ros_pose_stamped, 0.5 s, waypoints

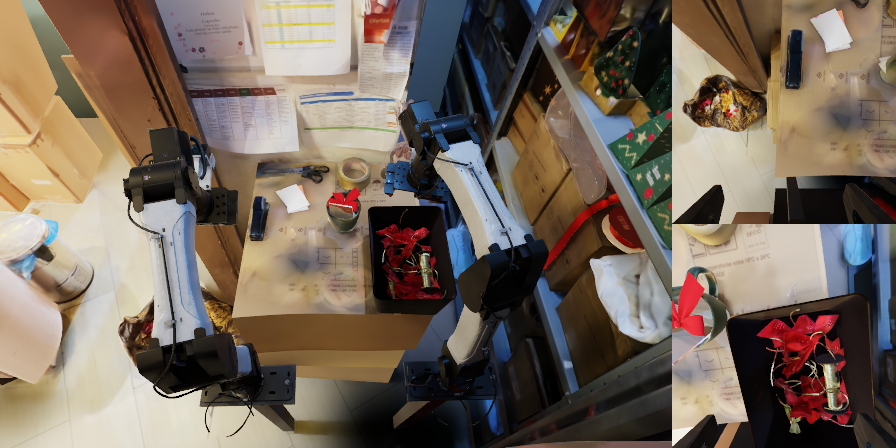R 347 -144 250, 25 2 -97, -19 -98 -7, 87. L 270 274 301, 43 0 -90, 1 -100 0, 79. Camera -172 39 921, 55 -1 -83, -2 -100 0
right_pose: {position: {x: 0.3467, y: -0.1437, z: 0.2504}, orientation: {x: -0.987, y: 0.098, z: -0.125, w: 0.022}}
right_gripper: {position: 0.0871}
left_pose: {position: {x: 0.2703, y: 0.2742, z: 0.3005}, orientation: {x: 0.975, y: 0.005, z: 0.222, w: 0.000}}
left_gripper: {position: 0.0791}

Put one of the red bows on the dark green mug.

right_pose: {position: {x: 0.3414, y: -0.1481, z: 0.2446}, orientation: {x: -0.989, y: 0.096, z: -0.114, w: 0.017}}
right_gripper: {position: 0.0880}
left_pose: {position: {x: 0.2701, y: 0.2740, z: 0.3005}, orientation: {x: 0.975, y: 0.005, z: 0.222, w: 0.000}}
left_gripper: {position: 0.0793}
